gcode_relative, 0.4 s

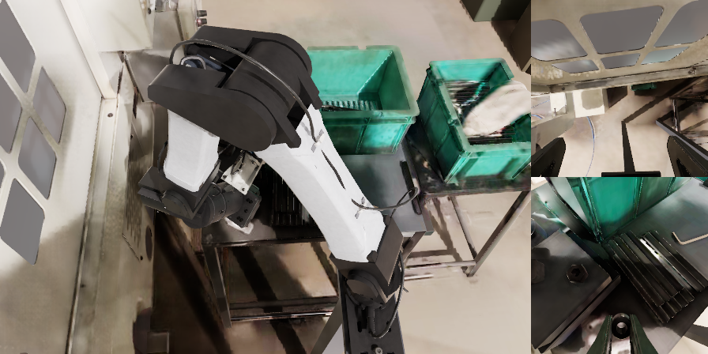R 178 -415 81, -42 -61 -68, -80 60 -4, 17. L 272 232 471, 49 -1 -87, -1 -100 0, 92. Camera 157 5 776, -1 -54 -84, -100 0 1

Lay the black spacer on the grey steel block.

T1 G91 G1 X23.8 Y-26.1 Z7.0 A-7.9 B7.6 C8.1 S3.6
